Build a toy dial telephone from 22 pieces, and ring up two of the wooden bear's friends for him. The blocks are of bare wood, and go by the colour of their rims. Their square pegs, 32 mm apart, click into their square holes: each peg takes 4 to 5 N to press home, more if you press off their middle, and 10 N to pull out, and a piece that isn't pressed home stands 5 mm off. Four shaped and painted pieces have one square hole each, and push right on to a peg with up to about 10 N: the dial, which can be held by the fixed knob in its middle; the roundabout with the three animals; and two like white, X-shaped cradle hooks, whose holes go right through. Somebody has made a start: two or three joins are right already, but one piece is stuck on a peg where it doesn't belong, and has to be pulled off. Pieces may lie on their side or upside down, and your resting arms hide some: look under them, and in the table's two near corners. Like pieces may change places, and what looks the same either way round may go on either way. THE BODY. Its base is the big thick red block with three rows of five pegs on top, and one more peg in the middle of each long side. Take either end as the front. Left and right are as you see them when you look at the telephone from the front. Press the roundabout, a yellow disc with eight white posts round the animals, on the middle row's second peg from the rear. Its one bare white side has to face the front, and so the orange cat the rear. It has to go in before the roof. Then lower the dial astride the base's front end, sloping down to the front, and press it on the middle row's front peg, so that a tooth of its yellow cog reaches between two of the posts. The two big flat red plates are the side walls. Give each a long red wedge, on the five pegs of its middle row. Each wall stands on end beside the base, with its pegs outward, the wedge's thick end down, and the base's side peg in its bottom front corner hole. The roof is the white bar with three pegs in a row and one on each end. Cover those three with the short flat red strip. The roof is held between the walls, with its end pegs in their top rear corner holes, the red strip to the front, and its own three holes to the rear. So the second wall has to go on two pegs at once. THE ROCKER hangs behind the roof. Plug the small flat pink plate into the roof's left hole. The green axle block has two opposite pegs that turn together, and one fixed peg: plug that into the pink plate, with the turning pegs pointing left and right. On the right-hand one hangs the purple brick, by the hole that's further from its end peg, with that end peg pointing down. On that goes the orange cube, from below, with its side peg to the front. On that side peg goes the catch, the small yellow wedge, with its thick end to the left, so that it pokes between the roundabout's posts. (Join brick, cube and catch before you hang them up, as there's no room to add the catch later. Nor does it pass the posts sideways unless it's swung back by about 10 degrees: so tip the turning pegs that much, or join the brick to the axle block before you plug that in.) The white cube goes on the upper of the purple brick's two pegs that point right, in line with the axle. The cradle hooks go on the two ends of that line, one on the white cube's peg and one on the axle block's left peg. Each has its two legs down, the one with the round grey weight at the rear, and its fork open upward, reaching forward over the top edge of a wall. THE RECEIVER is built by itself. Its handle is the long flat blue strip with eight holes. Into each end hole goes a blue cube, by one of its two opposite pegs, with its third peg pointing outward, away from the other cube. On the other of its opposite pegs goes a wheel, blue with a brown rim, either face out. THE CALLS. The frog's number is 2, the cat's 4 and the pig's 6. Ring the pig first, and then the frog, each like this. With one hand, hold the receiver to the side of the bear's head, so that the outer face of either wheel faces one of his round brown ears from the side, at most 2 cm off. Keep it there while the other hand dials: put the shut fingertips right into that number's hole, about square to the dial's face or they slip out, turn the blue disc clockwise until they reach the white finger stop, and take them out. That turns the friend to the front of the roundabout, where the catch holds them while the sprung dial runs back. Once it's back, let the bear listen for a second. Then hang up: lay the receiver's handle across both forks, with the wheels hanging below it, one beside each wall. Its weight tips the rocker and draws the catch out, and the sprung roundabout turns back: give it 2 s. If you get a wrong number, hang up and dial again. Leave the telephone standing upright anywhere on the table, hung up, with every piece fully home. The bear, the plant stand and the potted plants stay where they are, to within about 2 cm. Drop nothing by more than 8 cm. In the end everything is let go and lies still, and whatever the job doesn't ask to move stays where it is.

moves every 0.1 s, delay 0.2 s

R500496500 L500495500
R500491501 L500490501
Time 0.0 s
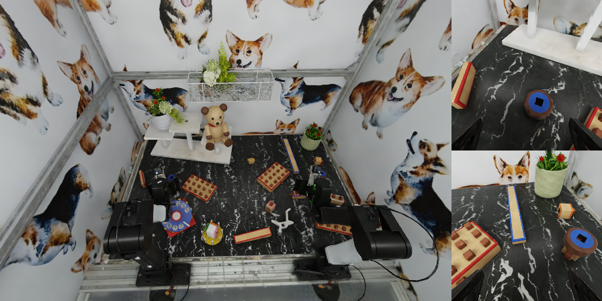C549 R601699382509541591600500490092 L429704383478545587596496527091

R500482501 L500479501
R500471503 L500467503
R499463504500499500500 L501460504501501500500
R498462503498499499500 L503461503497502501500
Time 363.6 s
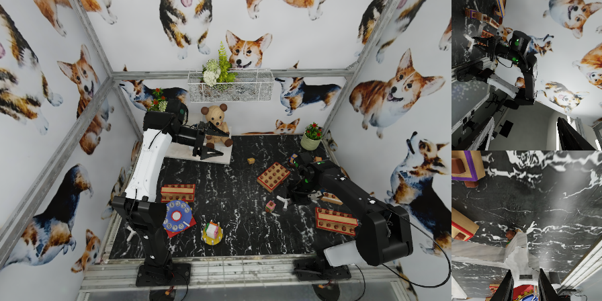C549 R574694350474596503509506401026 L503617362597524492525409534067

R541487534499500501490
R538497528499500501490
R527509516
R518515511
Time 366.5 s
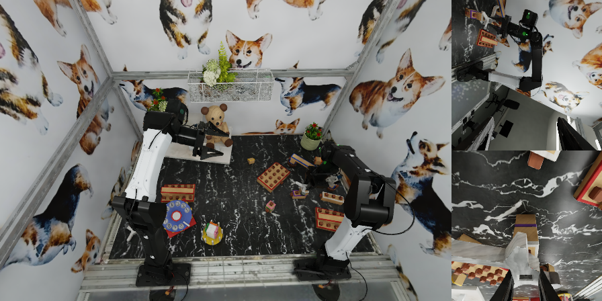C549 R600700369474597503505504400026 L503617362597524492525409534067

hold
hold
R498500501
R497500501
R497499501
R497499501
R498499500
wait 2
R498499500
R498499500
hold
R499502500499500500490
R499505500498500500490
R500508499497501500490
R500510499496501500490
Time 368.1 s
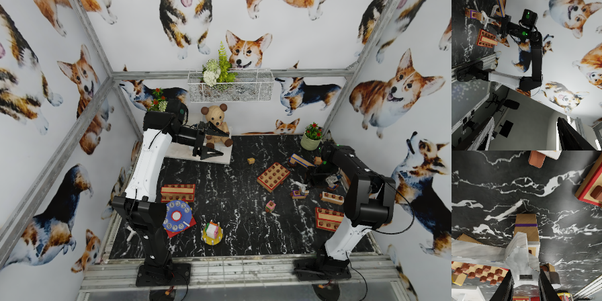C549 R599701369473596503505504400026 L503617362597524492525409534067

R499507499
R500504499
R500502499
hold
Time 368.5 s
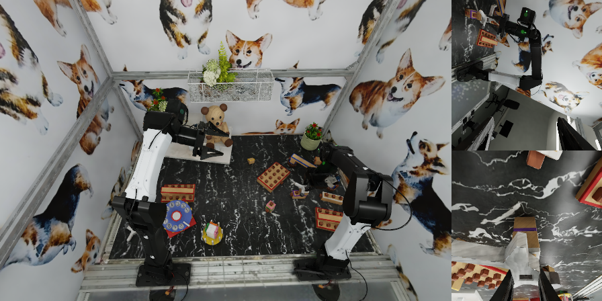C549 R599703369473596500505501400026 L503617362597524492525409534067

hold
R500505499500500499490
R501509498502501499490
R501511497501501498490
R502512495500501498490
R504512494497500497490
R505515492495500497490
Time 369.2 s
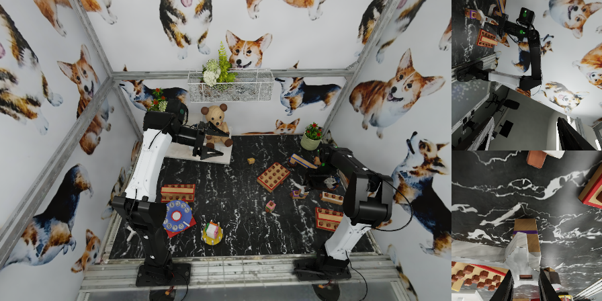C549 R599704368473596501505503400026 L503617362597524492525409534067

R505517491494500496490
R506520490493500496490
R507522488493500495490
R508524487492500495490
R508524487492500495490
R507524487492500495490
R507524487492500495490
R507524487492500495490
R506519490493500496490
R504514493495500497490
R503510495497500498490
R501506497499500499490
R499500500501500500490
R498494503503501501490
R498494503503501501490
R498494503
R498494503
R498494503
R499497502502500500490
R500500500501500499490
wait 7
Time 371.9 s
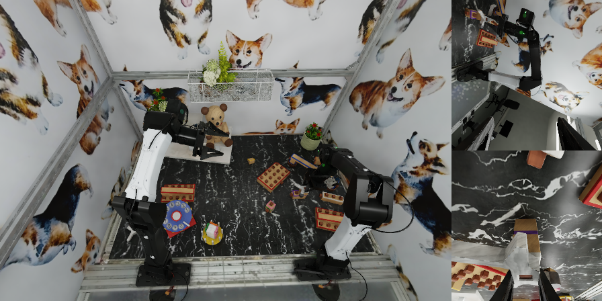C549 R599704368473596503504504400026 L503617362597524492525409534067

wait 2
R500500500500500500518
R500500501500500500518
R500500500500500500516
hold
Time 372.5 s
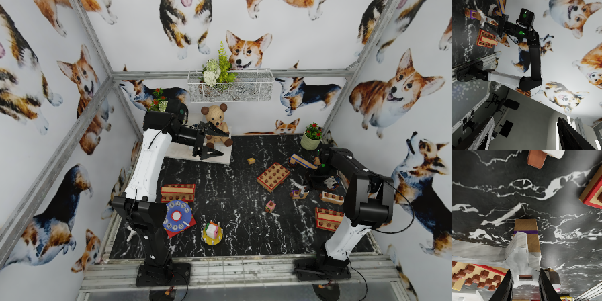C549 R599704368473596503504505400034 L503617362597524492525409534067

hold
R502499499
R502499499
R501499499
R503492499
R505486499
R508474501
R510461504501498500500
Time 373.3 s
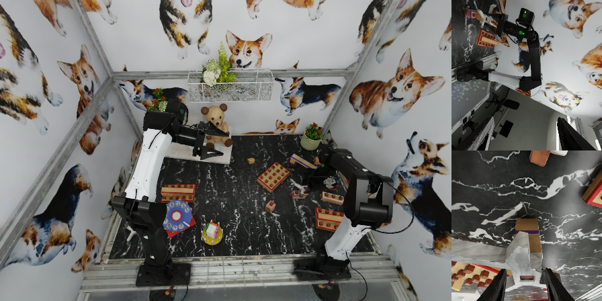C549 R599705368473596503505505400042 L503617362597524492525409534067

R507457511505492498500
R503460513507487497500
R497469515508482495505
R494476517509479493505
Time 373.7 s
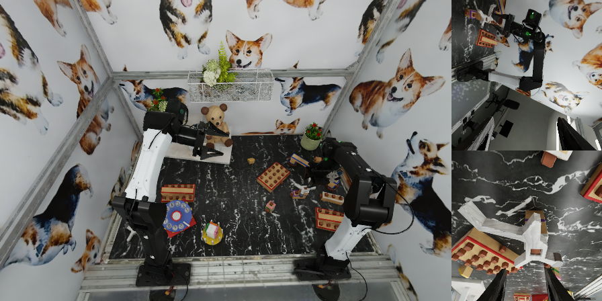C549 R600695372474596507507509401042 L503617362597524492525409534067

R491485519510477492505
R492493521510477492500
R492498524511477492500
R492501529513477491500
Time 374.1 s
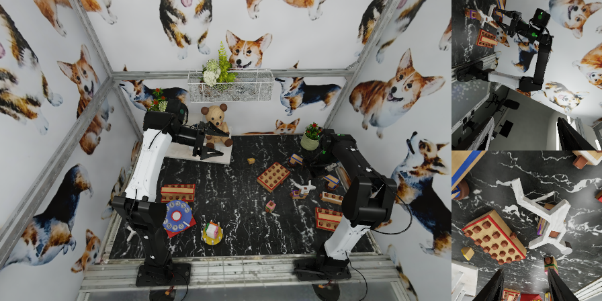C549 R596688378477597512526518405048 L503617362597524492525409534067

R491503533514476491500
R490504534515476491500
R489504535515477490500
R488504536516477490500
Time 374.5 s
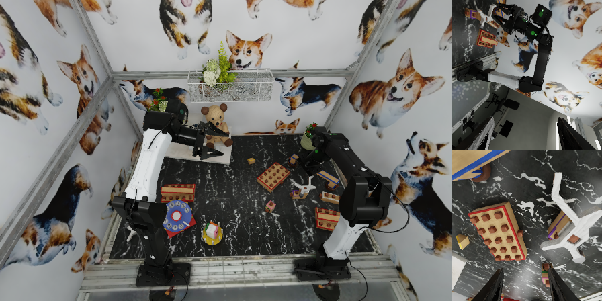C549 R591688383480596517548525416049 L503617362597524492525409534067

R486505535515477490500
R486507534515477490500
R485508533515478489500
R483508533515478489500
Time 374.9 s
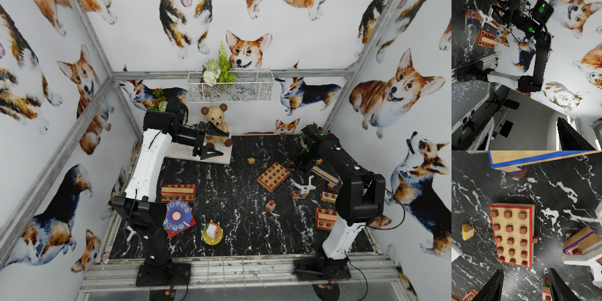C549 R585689391482595526567531433049 L503617362597524492525409534067

R481509531515478489500
R481510531515478489500
R480510530515478489500
R479509531516478489500
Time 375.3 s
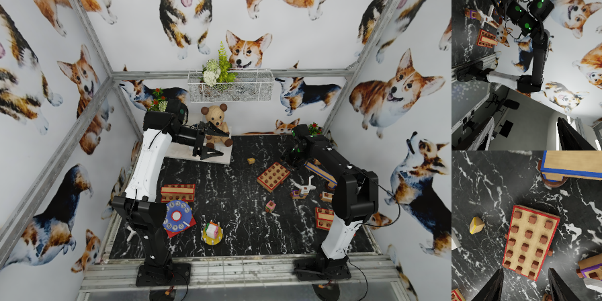C549 R577689398483592535582533454049 L503617362597524492525409534067

R477509530517479488500
R476509530517479488500
R474508529518479488500
R474508530518480489500
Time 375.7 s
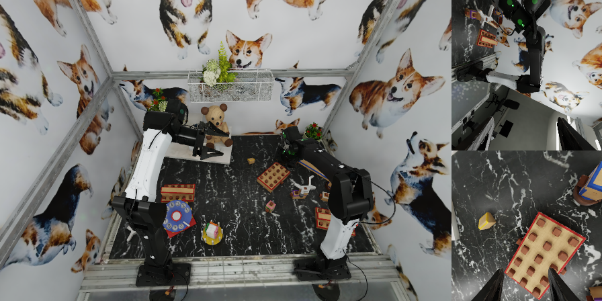C549 R568691403482589543593530477049 L503617362597524492525409534067

R473509528519480488500
R471510528519480488500
R469514526520481488500
R468517526520481489500
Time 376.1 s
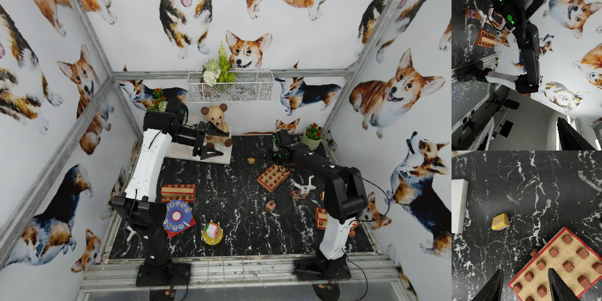C549 R559693407480584550597524498049 L503617362597524492525409534067

R471522524519483490500
R473524523519485490500
R479523524517489492500
R483520525515491494500
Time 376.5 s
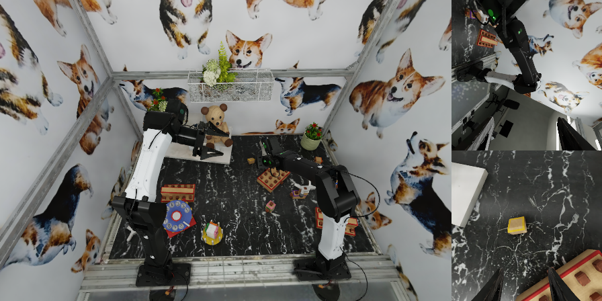C549 R548699409477579557597513520049 L503617362597524492525409534067

R489513526512495497500
R495508525509497498500
R498503520507499499500
R499499517506500499500
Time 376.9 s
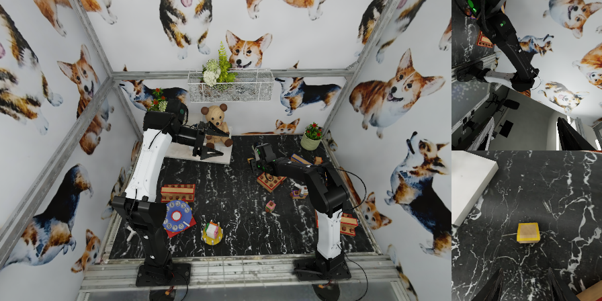C549 R542708412476574562595504532049 L503617362597524492525409534067

R499495516506500500500
R499494516506500500500
R499495515506500500500
R499495515505500500500
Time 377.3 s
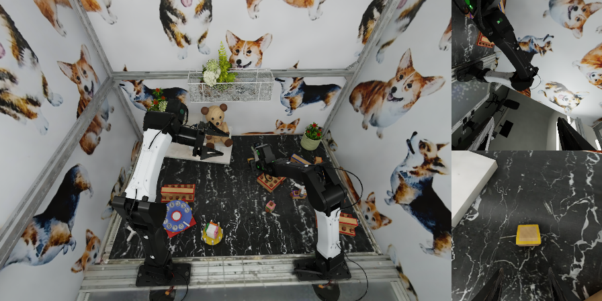C549 R541710413476574563595503532049 L503617362597524492525409534067

R499496514505500500500
R500496514505500500500
R500496514505500500500
R500496514505500500500
R500497513504500500500
R500497513504500500500
R499497512504500500500
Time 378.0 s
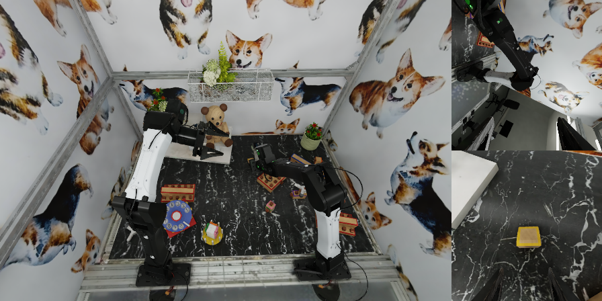C549 R541709414476573564594503533049 L503617362597524492525409534067

R498495512504500500500
R498495511504500500500
R499495511504500500500
R499495511504500500500
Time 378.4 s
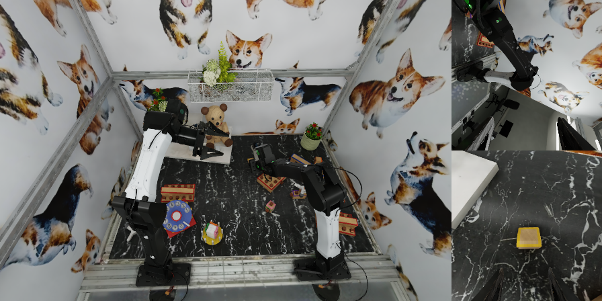C549 R541710414476573564594503533049 L503617362597524492525409534067

R500495511504500500500
R500496511503501500500
R499496510503501500500
R499496510503501500500
R500497510503501500500
R500496510503501500500
R500496510503500501500
R500496510503500501500
R496499518504500501500
R493501524505499502500
R493501524505499502500
R494503521504499502500
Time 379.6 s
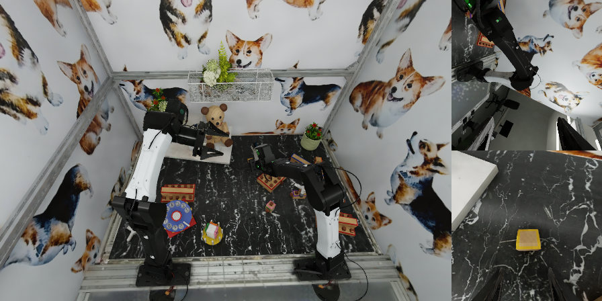C549 R541710415476572565594502533049 L503617362597524492525409534067

R496503519504499501500
R496501519504500501500
R498503517503500501500
R498502516
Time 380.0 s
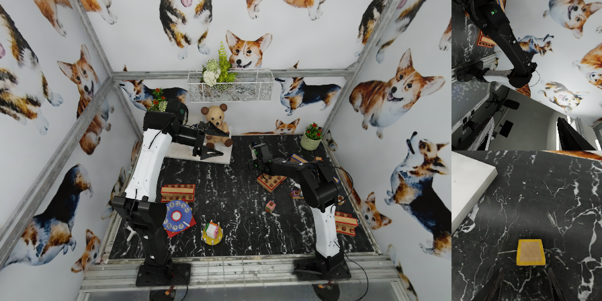C549 R539712419475572565594502533049 L503617362597524492525409534067

R499503516
R499503516
R500503515502499501500
R500502514
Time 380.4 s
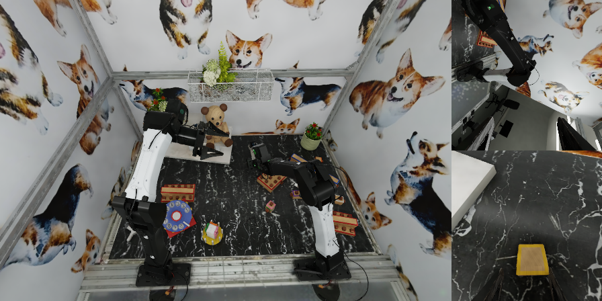C549 R538715420476572565594502533049 L503617362597524492525409534067

R501500513
R501499511
R501499511
R501498511
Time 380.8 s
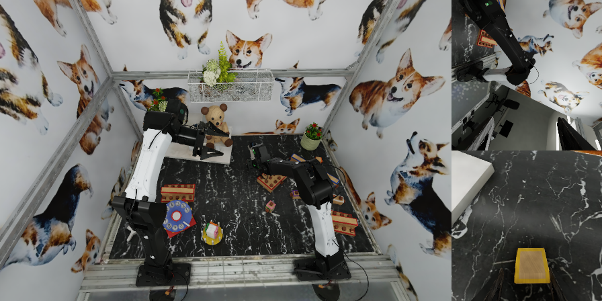C549 R538716422476572565594501534049 L503617362597524492525409534067

R501498511
R501498511
R501498511
R501498511
R501498509
R501498505
R499498502
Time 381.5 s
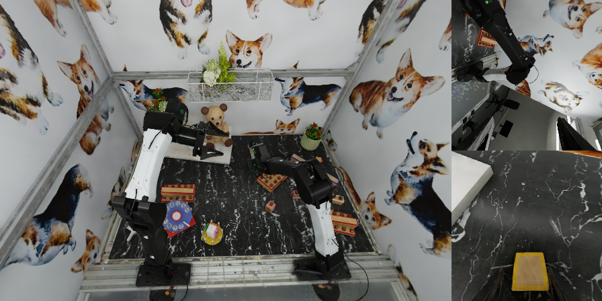C549 R538717423475571565594502534049 L503617362597524492525409534067

R499498501
hold
hold
R499499500500500500460
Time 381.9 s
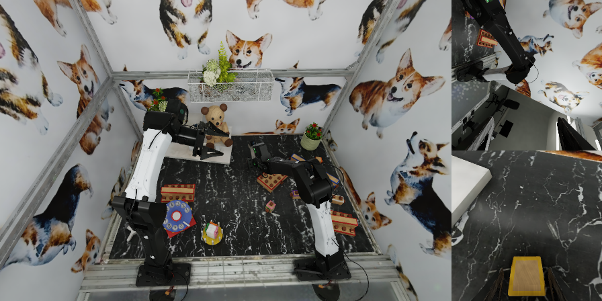C549 R539716424475571566594502534049 L503617362597524492525409534067

R499499500500500500460
R500499500500500500470
R500500500500500500471
R500500500500500500471
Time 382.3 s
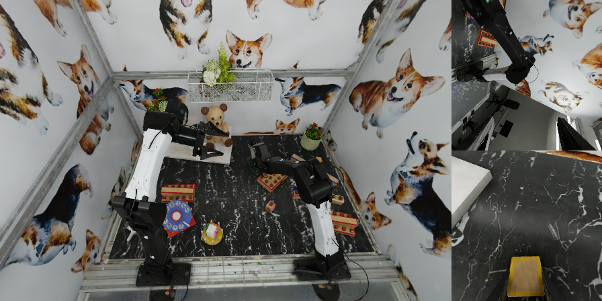C549 R538716424475571566594502534031 L503617362597524492525409534067

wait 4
R500494500
R500487500
R498476498
R498466495500499499490
R490466482499494499490
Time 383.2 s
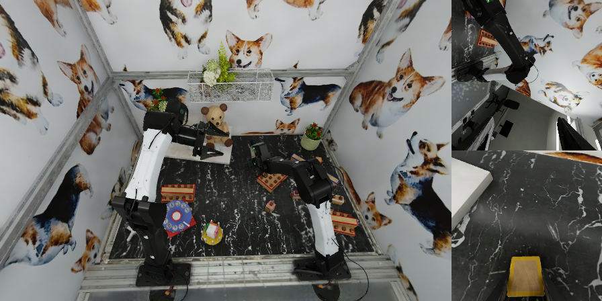C549 R538715425475570566594502534031 L503617362597524492525409534067

R482465469500488499490
R480468468501487500490
R477480458499484499490
R477491453498483499490
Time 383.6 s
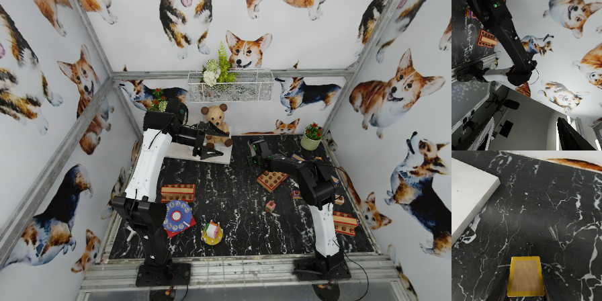C549 R537709422472571565592501538031 L503617362597524492525409534067

R480496451497483498490
R478494451499482499490
R476489453501481500490
R478487457501482501490
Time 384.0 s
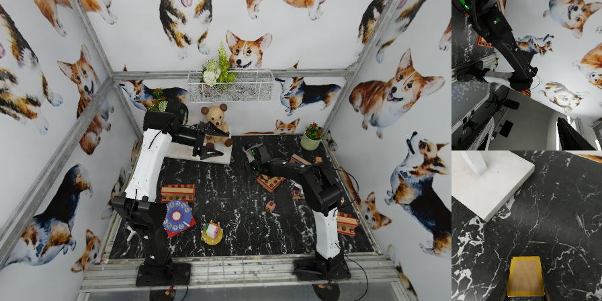C549 R530709410464574557585501552031 L503617362597524492525409534067

R475487459502481502490
R473488459502480502490
R477489463502482502490
R473490462501481502490
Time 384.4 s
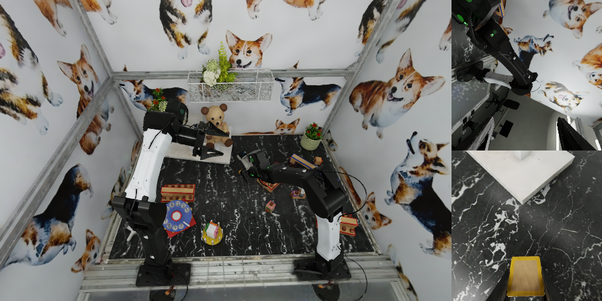C549 R524709398455574550575501566031 L503617362597524492525409534067

R471489462502480502490
R475489468502483502490
R471490467501481502490
R468490468501480502490
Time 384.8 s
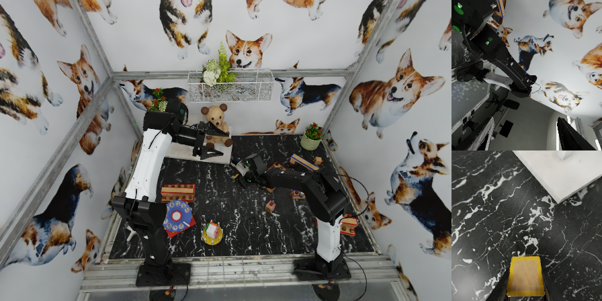C549 R516709389447574541562501578031 L503617362597524492525409534067

R473490473501483502490
R468490472501481502490
R464493472500480502490
R472496477499484501490
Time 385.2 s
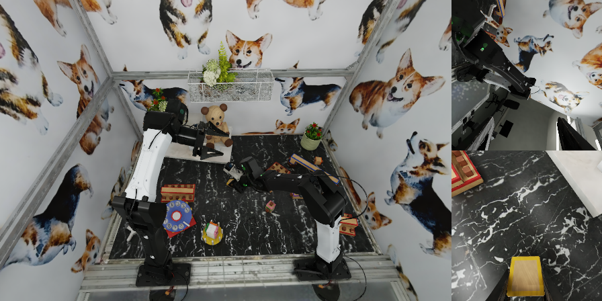C549 R508708382440573533549501587031 L503617362597524492525409534067

R472503473498484500490
R477508472497485499490
R481507476497487499490
R484510478498489500490
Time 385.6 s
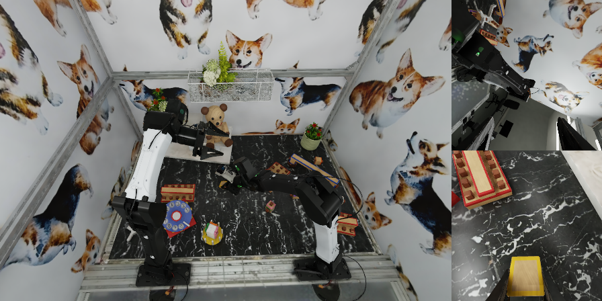C549 R498706377433570524534500594031 L503617362597524492525409534067

R488512482498491500490
R490514484498492500490
R492515487498494500490
R494512489499495501490
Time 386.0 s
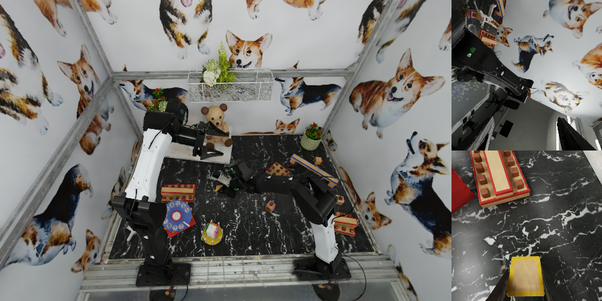C549 R493709373431571518525500597031 L503617362597524492525409534067

R495509491499497501490
R496509491499497501490
R498510490498497500490
R499512489498497499490
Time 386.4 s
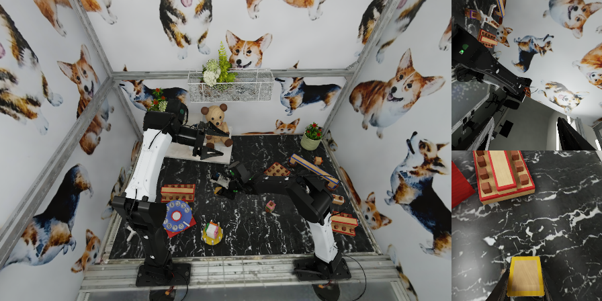C549 R492712373431570516523500597031 L503617362597524492525409534067

R500513488498498499490
R500511488498498499490
R501510488497498499490
R502510487497498499490
